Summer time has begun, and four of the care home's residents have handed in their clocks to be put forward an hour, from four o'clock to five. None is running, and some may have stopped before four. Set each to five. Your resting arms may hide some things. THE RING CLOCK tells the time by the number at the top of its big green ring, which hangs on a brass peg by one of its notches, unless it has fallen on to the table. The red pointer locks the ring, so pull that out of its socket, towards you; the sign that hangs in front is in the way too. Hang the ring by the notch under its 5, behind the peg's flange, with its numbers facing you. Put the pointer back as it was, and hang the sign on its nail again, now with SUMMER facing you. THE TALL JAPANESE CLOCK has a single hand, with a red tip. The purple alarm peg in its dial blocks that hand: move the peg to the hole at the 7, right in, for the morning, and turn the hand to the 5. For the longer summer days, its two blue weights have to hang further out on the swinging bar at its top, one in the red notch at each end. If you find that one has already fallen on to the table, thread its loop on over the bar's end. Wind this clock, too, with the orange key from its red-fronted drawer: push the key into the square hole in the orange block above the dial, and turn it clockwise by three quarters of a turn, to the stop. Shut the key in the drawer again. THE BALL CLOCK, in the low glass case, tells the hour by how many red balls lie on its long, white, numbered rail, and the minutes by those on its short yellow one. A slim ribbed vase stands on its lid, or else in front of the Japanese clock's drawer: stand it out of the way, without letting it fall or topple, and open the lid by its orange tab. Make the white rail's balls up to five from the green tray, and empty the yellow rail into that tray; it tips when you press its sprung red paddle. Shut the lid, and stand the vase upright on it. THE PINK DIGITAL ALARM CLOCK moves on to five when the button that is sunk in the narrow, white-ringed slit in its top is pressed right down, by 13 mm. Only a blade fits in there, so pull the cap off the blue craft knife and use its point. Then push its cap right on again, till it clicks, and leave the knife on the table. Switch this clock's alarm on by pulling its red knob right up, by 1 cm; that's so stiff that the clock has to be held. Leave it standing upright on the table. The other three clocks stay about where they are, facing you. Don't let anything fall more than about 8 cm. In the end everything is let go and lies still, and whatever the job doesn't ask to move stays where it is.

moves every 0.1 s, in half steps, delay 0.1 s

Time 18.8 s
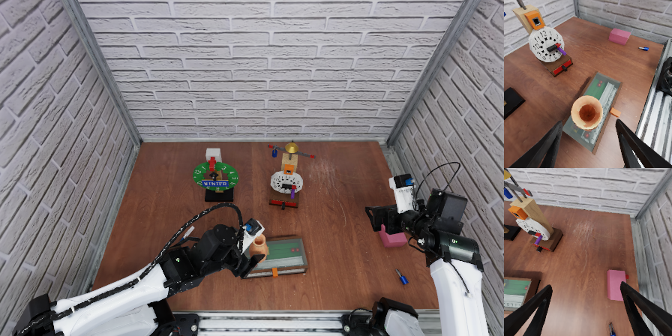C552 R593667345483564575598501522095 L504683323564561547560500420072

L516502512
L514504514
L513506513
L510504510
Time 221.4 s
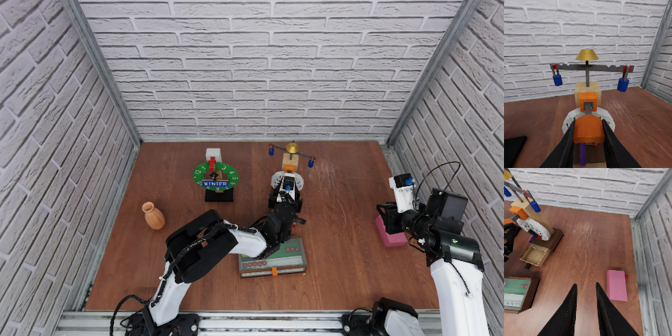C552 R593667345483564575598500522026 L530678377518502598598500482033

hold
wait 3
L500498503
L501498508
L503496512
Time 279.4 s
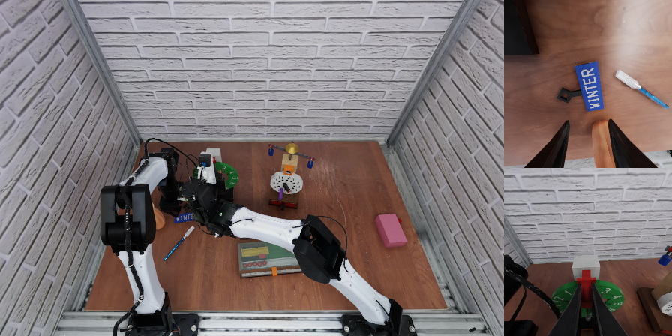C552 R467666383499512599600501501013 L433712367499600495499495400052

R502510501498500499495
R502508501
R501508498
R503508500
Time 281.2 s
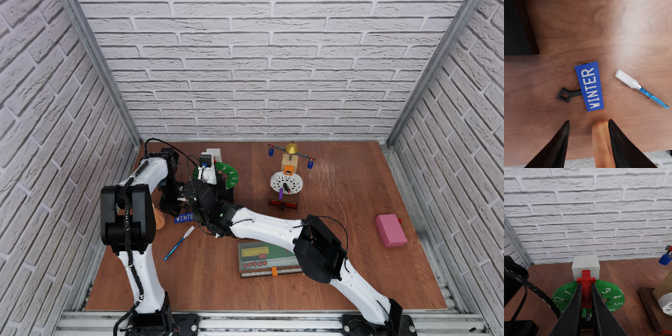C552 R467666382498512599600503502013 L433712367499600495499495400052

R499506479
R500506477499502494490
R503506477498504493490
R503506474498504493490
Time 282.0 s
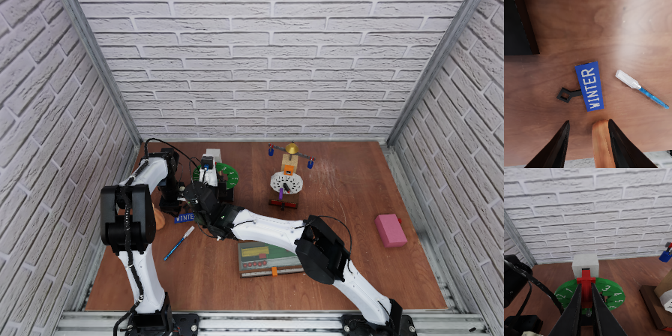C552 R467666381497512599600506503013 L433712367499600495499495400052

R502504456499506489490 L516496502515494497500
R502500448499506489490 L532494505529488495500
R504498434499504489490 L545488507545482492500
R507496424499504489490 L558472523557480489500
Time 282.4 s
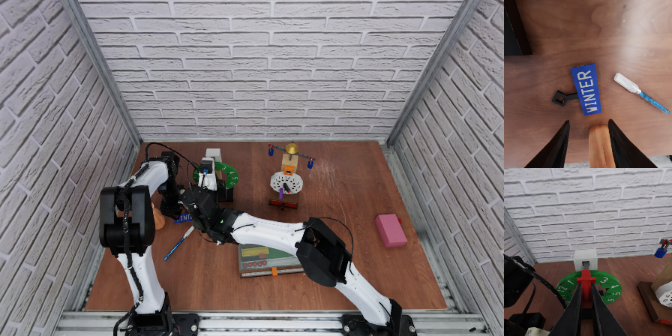C552 R468668375498513599600502502013 L435715364499600498502498400052

R516482434501502496490 L562464541566478488500
R525472446501498498490 L560466547567478486500
R551444461507498508490 L554470545562478485500
R570410469511494519490 L548470543557480486500
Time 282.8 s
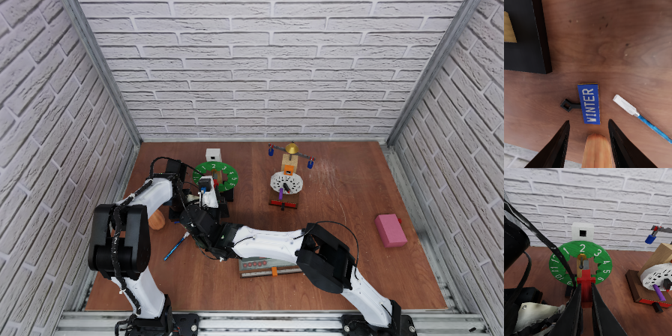C552 R472679366499519598599488504013 L444713364501597523510523403052

R576390471512492527490 L542466543554480486500
R571378474515488532490 L538466543553480488500
R567378479517488534490 L537464540553480488500
R569390483516488531490 L536462538553480488500
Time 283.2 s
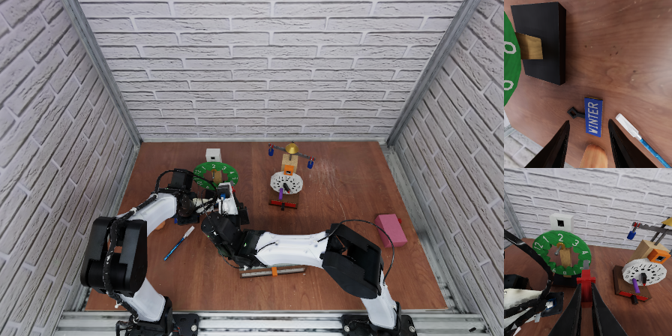C552 R487676360494521598599488509013 L449713365503592540517539409052

R568398482515488530490 L536460538554480489500
R566400481515486530490 L533456539554480489500
R566400481516486528490 L533454539556480488500
R566398481516486528490 L533452539556480488500
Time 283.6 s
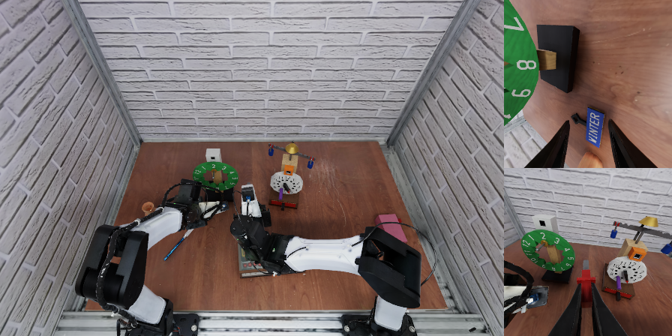C552 R502674357488522597598490514013 L455713366502584554523553418052

R566400481516486525490 L533448539557478486500
R563402481516484525490 L534446537557478486500
R537410488517488524490 L537442537562476483500
R508416496515492522490 L542438538568474482500
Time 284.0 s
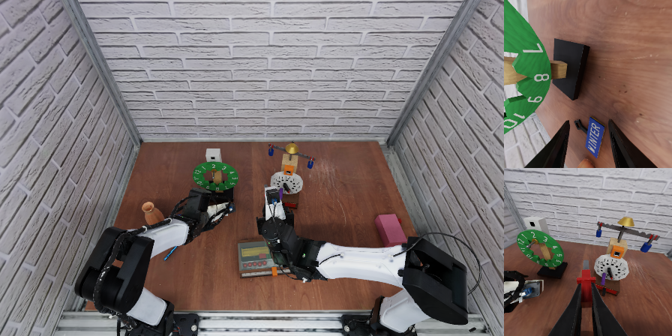C552 R515671353483522596598493519013 L460712367500573568528565430052

R486422502517494521490 L544438537572474480500
R484426500515496520490 L544438537573472479500
R488426503515498520490 L540438534574470477500
R489426501515498520490 L538430533577470474500
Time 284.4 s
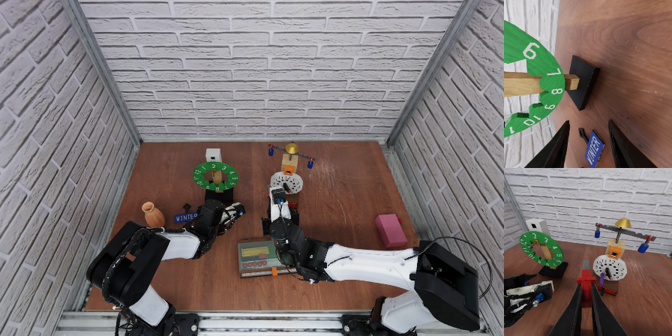C552 R515670353480522596597494521013 L469712369496555584533580449052

R489428501515498520490 L538422530578470472500
R490432503514500518490 L534418524576470471500
R492448504510500516490 L521418519565474472500
R496472502505500509490 L514418521559476473500
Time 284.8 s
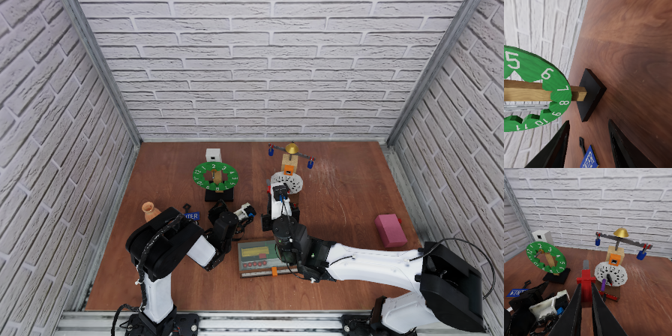C552 R514662354479515597598499522013 L476712371491533594538588472052

R500494500 L513416526557478473500
L512426520547484476500
R501506498 L503438515536488480500
R501506498 L496444515528492481500
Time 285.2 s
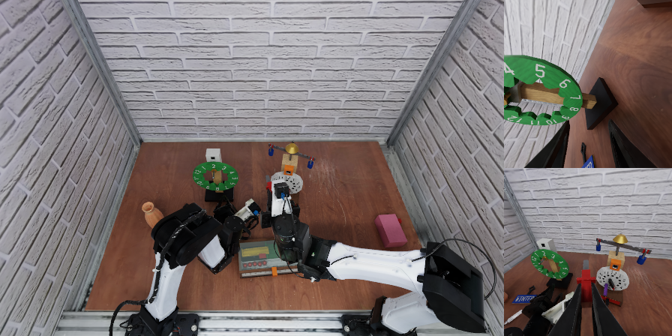C552 R514660354478513597598501522013 L478707375486518597544589490052

R501506498 L495452519522494485500
R501506498 L494462518518494486500
R501504498 L492470519516496490500
R500504500 L491472518514496488500
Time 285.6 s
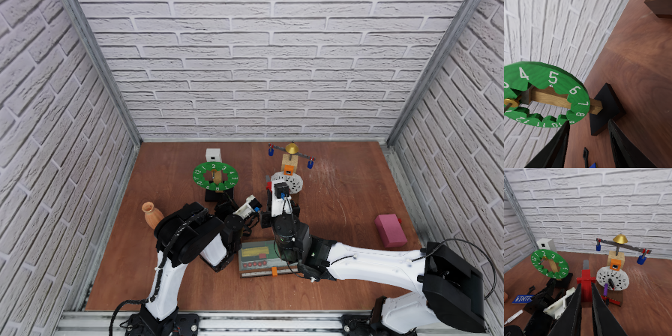C552 R514660354478513597598501522013 L479705377485514598546589494052

R500506500 L493472512514496488500
R502504501 L495470506514498488500
R500504500 L498472503513498490500
R500504500 L496472502513498490500
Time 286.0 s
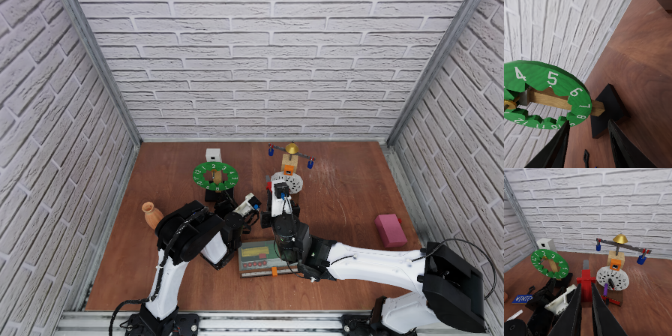C552 R514661354478514597598501522013 L478705378484513598546589495052

L496472502513498490500
L496472502513498490500
L497476500510500490500
L497482500509500492500
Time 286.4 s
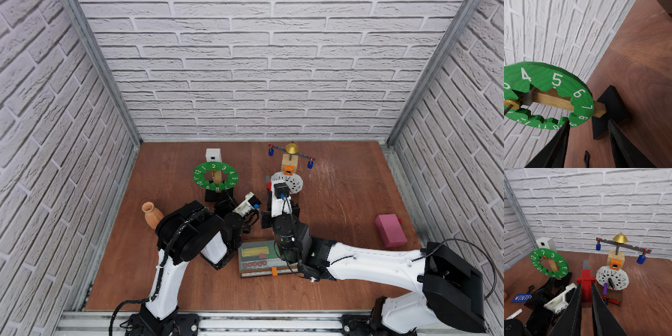C552 R514661354479514597598500522013 L478703379484511598548588498052

L497488500507500495500
L497492498
L498500499
L497504498
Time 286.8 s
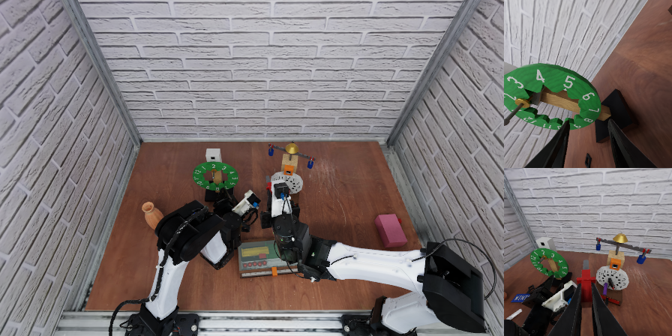C552 R514661354479514597598500522013 L478701379484508598551586502052

L498506499
L498506499
L501504498
L501504498
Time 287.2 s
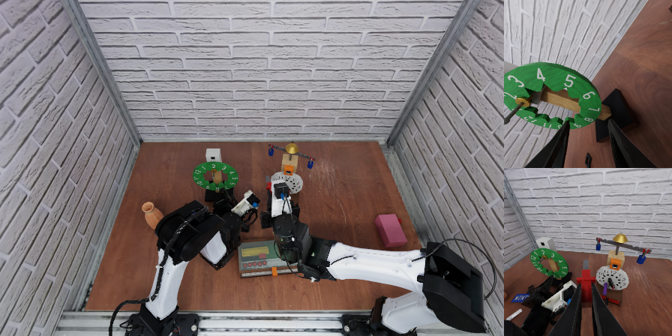C552 R514661354479514597598500522013 L478701379484508598550586501052

L500504500
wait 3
L497506510
L494508523
L492508532497500500500
L496502538
L503496528
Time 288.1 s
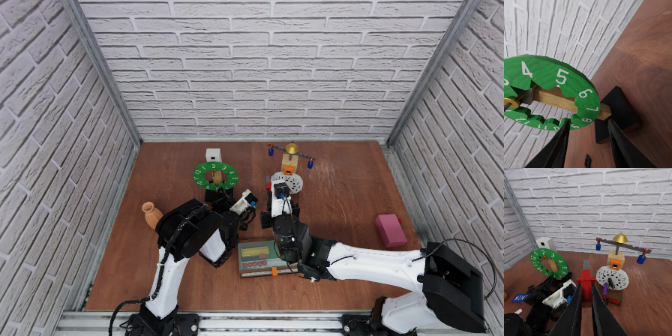C552 R514661354479514597598500522013 L475703382482509598549587501052

L505498522
L507500521
L506498518
L505496519
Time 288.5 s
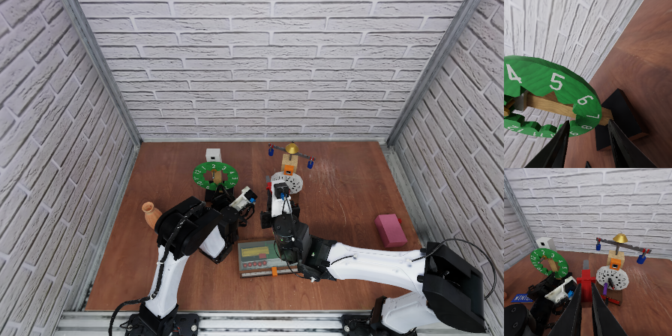C552 R514661354479514597598500522013 L475703385483510598549587500052

L504494521
L504496518
L502496520
L504496521
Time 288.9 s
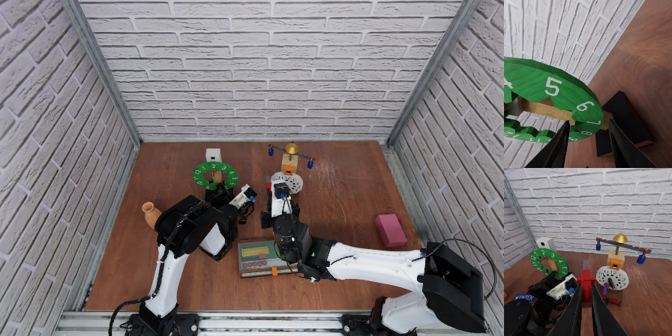C552 R514661354479514597598500522013 L475704387483510598550587500052

L506494518
L504494514
L505494509
L505494507
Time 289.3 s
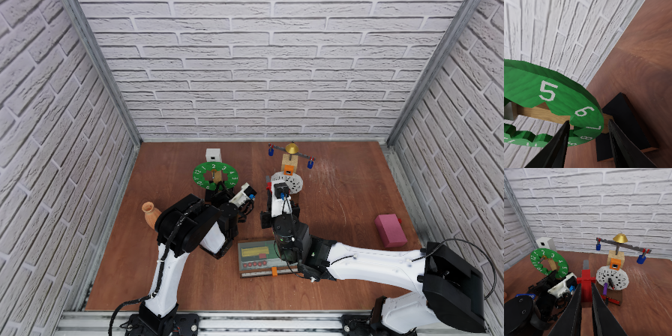C552 R514661354479514597598500522013 L475704388483510598550587499052

L505494507
L505494507
L505494507
L502496504
hold
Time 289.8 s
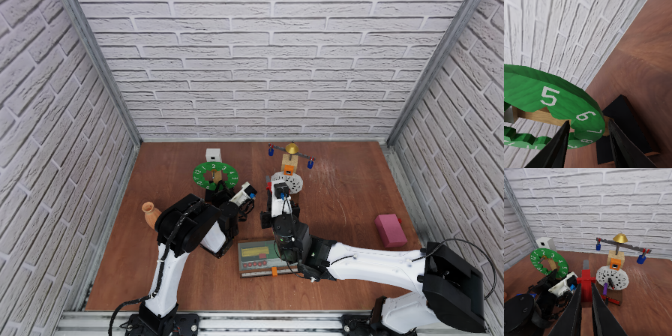C552 R514661354479514597598500522013 L475703389484509598550587500052

hold
hold
L500500500499500502491
L500500500499500502491
L500500500500500500482
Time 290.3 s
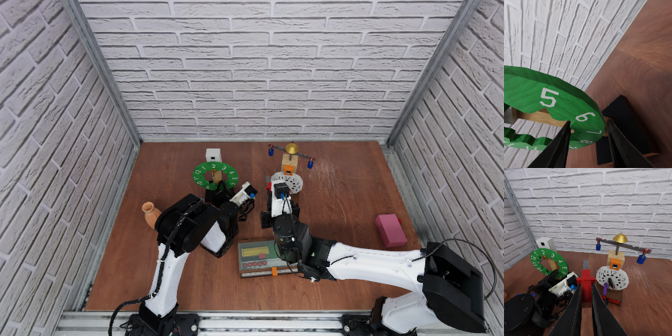C552 R514661354479514597598500522013 L475703389484510598550587499044

L500498500502500501482
L500500500500500500482
L500498500500500500491
L500500500500500500491
